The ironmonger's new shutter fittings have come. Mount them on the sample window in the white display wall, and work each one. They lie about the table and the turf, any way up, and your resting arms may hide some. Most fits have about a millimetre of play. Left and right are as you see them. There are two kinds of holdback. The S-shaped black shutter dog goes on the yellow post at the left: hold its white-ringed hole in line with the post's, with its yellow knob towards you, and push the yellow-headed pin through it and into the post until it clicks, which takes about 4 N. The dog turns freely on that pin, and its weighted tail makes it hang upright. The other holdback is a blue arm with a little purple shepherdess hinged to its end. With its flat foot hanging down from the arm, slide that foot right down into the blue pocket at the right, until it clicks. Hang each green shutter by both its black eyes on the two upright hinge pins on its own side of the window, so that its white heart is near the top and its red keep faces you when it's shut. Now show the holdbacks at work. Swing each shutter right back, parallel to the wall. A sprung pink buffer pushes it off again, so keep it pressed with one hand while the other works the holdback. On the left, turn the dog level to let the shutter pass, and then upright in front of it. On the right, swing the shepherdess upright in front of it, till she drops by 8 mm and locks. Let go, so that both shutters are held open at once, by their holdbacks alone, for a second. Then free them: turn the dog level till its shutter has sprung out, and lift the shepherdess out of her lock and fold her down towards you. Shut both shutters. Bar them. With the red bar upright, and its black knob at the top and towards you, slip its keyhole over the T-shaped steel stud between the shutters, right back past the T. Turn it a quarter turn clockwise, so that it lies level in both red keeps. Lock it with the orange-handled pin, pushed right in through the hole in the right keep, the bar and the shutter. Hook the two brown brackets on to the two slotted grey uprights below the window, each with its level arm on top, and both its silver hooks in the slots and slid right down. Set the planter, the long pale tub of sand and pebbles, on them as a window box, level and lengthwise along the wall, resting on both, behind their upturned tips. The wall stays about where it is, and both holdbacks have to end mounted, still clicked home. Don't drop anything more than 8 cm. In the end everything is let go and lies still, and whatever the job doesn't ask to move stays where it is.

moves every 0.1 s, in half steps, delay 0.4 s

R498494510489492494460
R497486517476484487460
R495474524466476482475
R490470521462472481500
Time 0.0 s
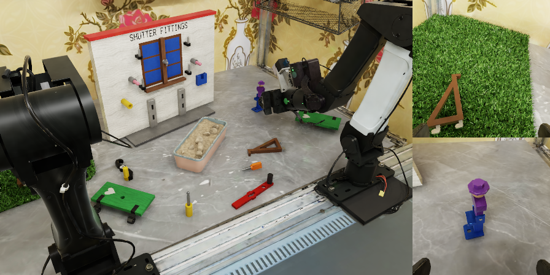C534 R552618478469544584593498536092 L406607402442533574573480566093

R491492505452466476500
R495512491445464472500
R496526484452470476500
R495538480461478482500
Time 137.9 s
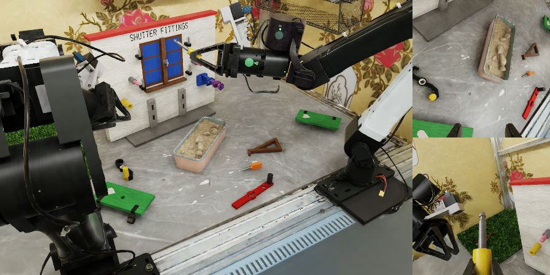C534 R493561421400491504501526596014 L456591396542567562589458485038

L467570509526502542500
L471558513523502539500
L474544516523502536500
L478526518521502530500
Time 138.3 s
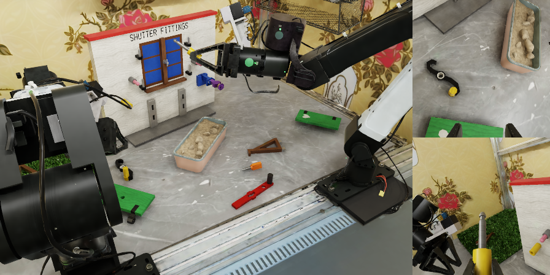C534 R493561421400491504501526596014 L454603394534567566594472481038

L483520519518502524500
L488518520514502520500
L494520517511502517500
L497520514508500514500
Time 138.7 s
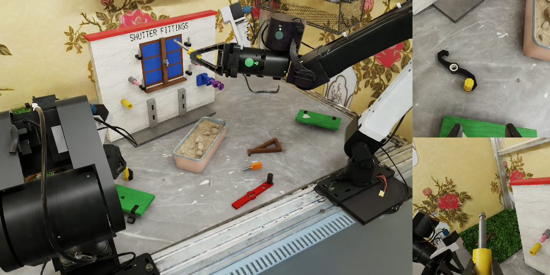C534 R493561421400491504501526596014 L451614393525567569597486479038

L497518514510500513500
L495518513508498512500
L497518511507498510500
L497514508507498510500
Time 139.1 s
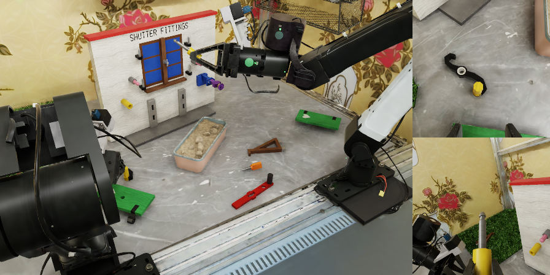C534 R493561421400491504501526596014 L450617395522566572597493477038

L497508508507498507500
L497506506506498506500
L497504503504498504500
L500504500
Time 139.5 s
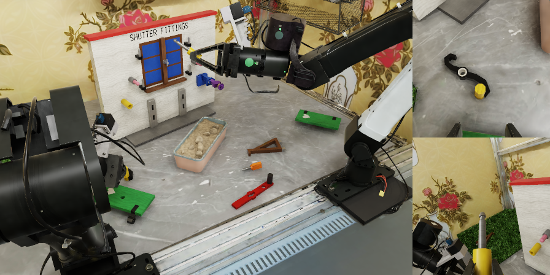C534 R493561421400491504501526596014 L450620396520566573597497477038

L501504499
L501504499
L501504499
L501504499
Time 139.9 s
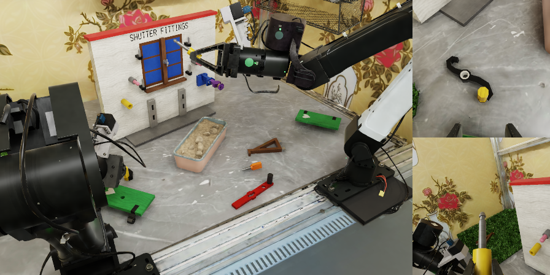C534 R493561421400491504501526596014 L449621397519565574597498477038

L500504500
hold
hold
hold
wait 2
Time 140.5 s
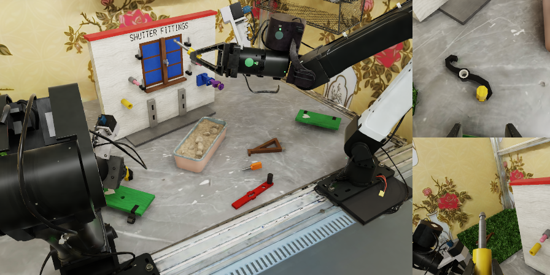C534 R493561421400491504501526596014 L450621397518565574597499477038

hold
hold
hold
hold
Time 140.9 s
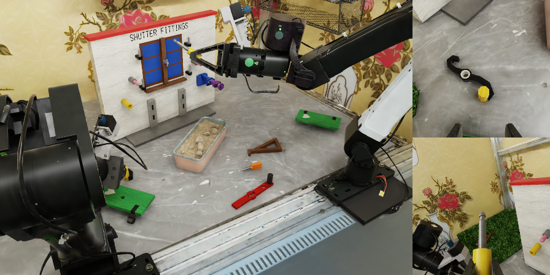C534 R493561421400491504501526596014 L449621397517565574597500477038

hold
L505514514
L508524528
L506526527
L501520530503494500500
L498508532507494502500
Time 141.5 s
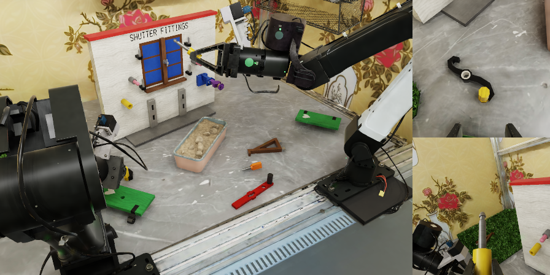C534 R493561421400491504501526596014 L449621398517564575597500477038

L498506530507496502500
L497510525504496502500
L495506524
L498510521
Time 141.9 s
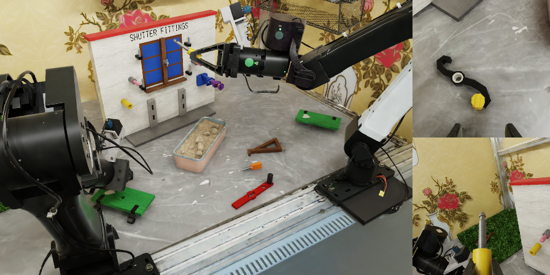C534 R493561421400491504501526596014 L452626401518566573597499477038

L498510521
L499508523
L499506523
L498502521
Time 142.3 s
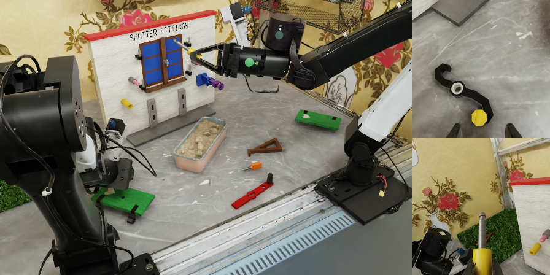C534 R493561421400491504501526596014 L452628404517565574597500478038

L495498518
L493496515
L494494514
L494496511
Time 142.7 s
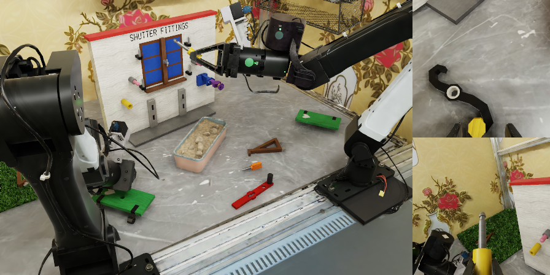C534 R493561421400491504501526596014 L453630405517565574597500478038

L494496511
L496496510
L496496510
L496496510
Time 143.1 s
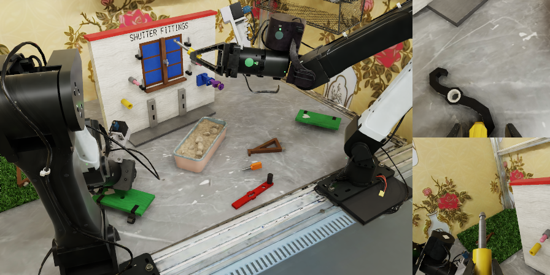C534 R493561421400491504501526596014 L453630406517564575598500478038

L496498510
L496496510
L496496510
L496496510
L496496510
L496498510
L497498508
L497498508
L497496508
L497496508
L497496508
L497496508
L497496508
L496498507
L497500503
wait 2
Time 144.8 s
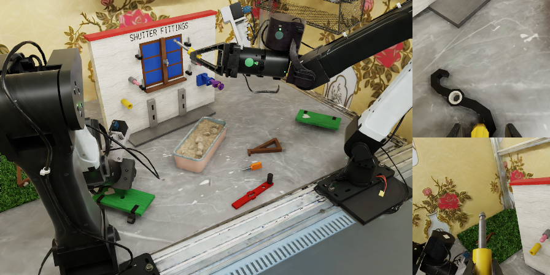C534 R493561421400491504501526596014 L452630407516564575598500478038

hold
L500500500500500500462
L500500500500500500462
L500502500500500500485
L500502500500500500490
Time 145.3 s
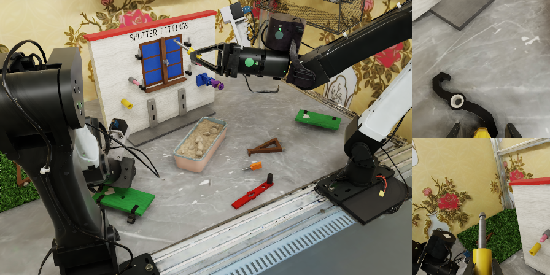C534 R493561421400491504501526596014 L452630407516564575598500478038

L500500500500500500490
L500500500500500500490
L500472500
L499444501
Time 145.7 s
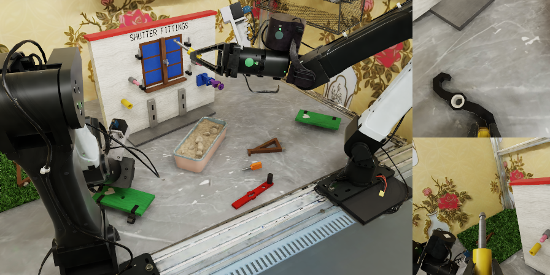C534 R493561421400491504501526596014 L452630407516564575598500478011

L500432506507506513490
L501438507509512524490
L506476503508516534490
L504498502506520541490
